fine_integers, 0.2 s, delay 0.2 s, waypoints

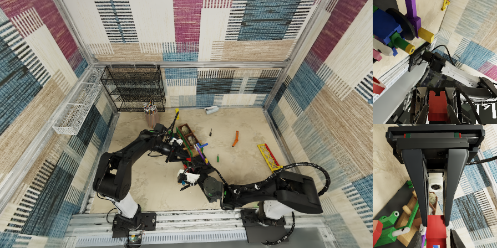R 217 27 186, 89 44 -11, 30 -40 87, 32. L 239 53 190, -28 -91 -31, 30 -39 87, 20. Camera -111 61 889, 62 -2 -78, -3 -100 0
21678,2741,18605,15128,14349,17818,3187,23922,5293,19023,19136,1100,-4921,1963

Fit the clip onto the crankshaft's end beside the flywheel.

21285,2101,18611,15153,14360,17816,3215,23973,5277,19151,19102,1127,-4830,0
